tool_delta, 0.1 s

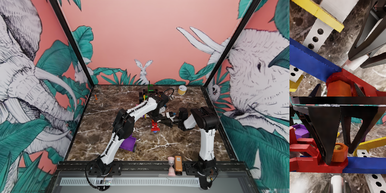R 132 822 430, -100 6 -4, -4 -2 100, 16. L 82 795 429, 0 100 2, 64 1 -77, 41. Camera 880, 1 77 63, 100 -2 0

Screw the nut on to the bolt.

R497501500500500500484 L501500495500500481501
